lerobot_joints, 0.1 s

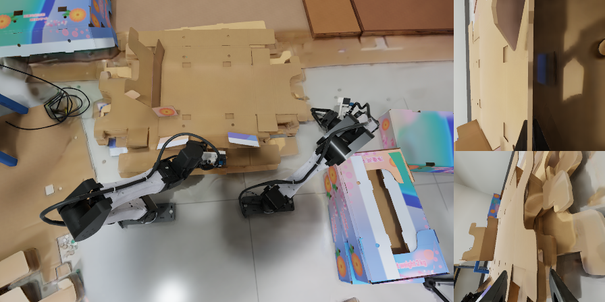R joints -57 129 89 -71 -74 -43, 338 -455 113, 76 60 -25, 6 -44 -90, 42. L joints -56 66 23 7 -20 60, 231 -6 117, 72 -45 -54, -59 2 -81, 3. Camera -151 -29 1017, 36 -6 -93, -8 -100 3
{"right_j1.pos": -57.2, "right_j2.pos": 129.0, "right_j3.pos": 89.3, "right_j4.pos": -70.6, "right_j5.pos": -74.4, "right_j6.pos": -42.8, "right_grip.pos": 46, "left_j1.pos": -55.8, "left_j2.pos": 66.1, "left_j3.pos": 23.5, "left_j4.pos": 7.4, "left_j5.pos": -19.7, "left_j6.pos": 60.0, "left_grip.pos": 3}

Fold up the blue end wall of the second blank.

{"right_j1.pos": -57.1, "right_j2.pos": 130.3, "right_j3.pos": 89.0, "right_j4.pos": -69.6, "right_j5.pos": -74.7, "right_j6.pos": -43.2, "right_grip.pos": 47, "left_j1.pos": -55.8, "left_j2.pos": 66.1, "left_j3.pos": 23.5, "left_j4.pos": 7.4, "left_j5.pos": -19.7, "left_j6.pos": 60.0, "left_grip.pos": 0}
